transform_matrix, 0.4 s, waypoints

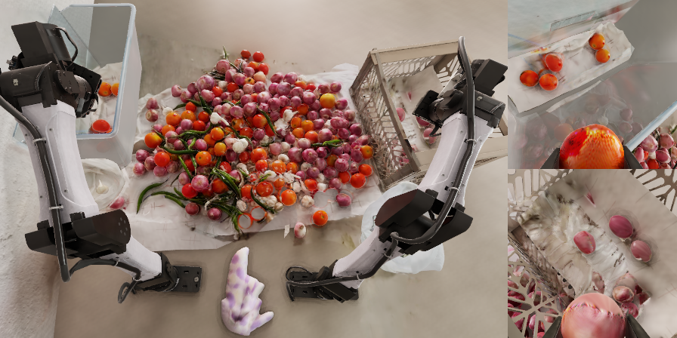R 471 -488 228, 52 -28 -81, -48 -88 0, 44. L 421 401 316, 51 37 -77, 85 -36 39, 40. Camera 53 -13 837, 34 0 -94, 4 -100 1
right matrix: 0.710 -0.480 0.515 0.471 -0.391 -0.877 -0.279 -0.488 0.586 -0.003 -0.810 0.228; gripper: 0.044
left matrix: 0.134 0.848 0.512 0.421 0.854 -0.361 0.374 0.401 0.502 0.387 -0.773 0.316; gripper: 0.040

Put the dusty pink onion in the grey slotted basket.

right matrix: 0.703 -0.519 0.486 0.507 -0.462 -0.853 -0.243 -0.540 0.541 -0.054 -0.839 0.148; gripper: 0.041
left matrix: -0.065 0.956 0.285 0.446 0.978 0.004 0.209 0.454 0.198 0.293 -0.935 0.177; gripper: 0.039
